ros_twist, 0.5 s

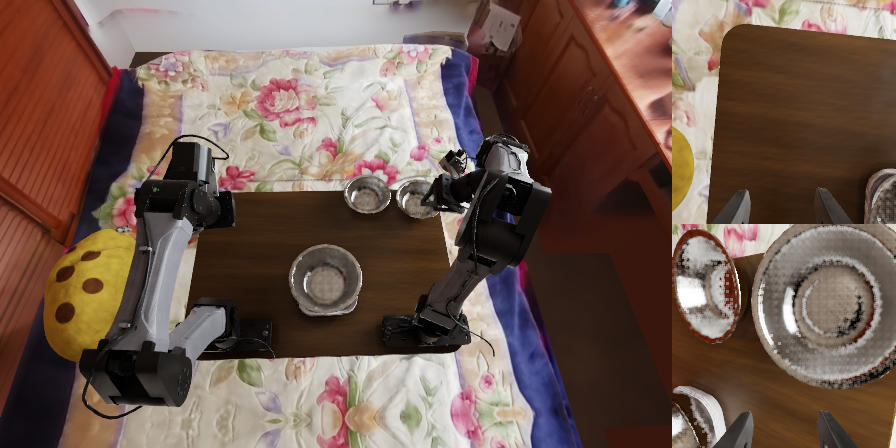R 294 -268 101, 16 50 -85, -4 -86 -51, 41. L 211 225 206, 42 1 -91, 9 -100 4, 40. Camera -195 -5 890, 48 -2 -87, -3 -100 1

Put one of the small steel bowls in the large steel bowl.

right_twist: {linear: {x: 0.088, y: -0.096, z: -0.021}, angular: {x: 0.02, y: -0.07, z: -0.03}}
right_gripper: {position: 0.042}
left_twist: {linear: {x: 0.001, y: 0.000, z: 0.000}, angular: {x: 0.00, y: -0.01, z: 0.00}}
left_gripper: {position: 0.042}
